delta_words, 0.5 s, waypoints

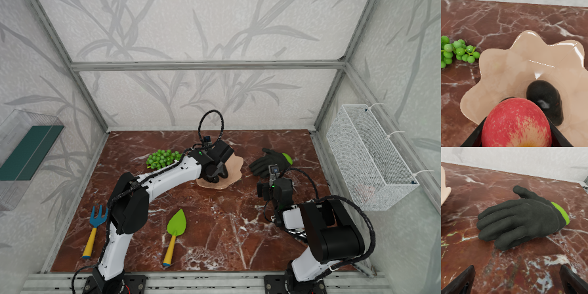R 212 822 504, 1 45 89, 99 -13 6, 94. L -57 759 549, -10 75 65, 99 2 14, 54. Camera 886, -1 76 64, 100 1 0

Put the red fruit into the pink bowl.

R right 0 tipaway 0 L right 6 down 5 away 64 tipaway 2 ccw 1 close 16
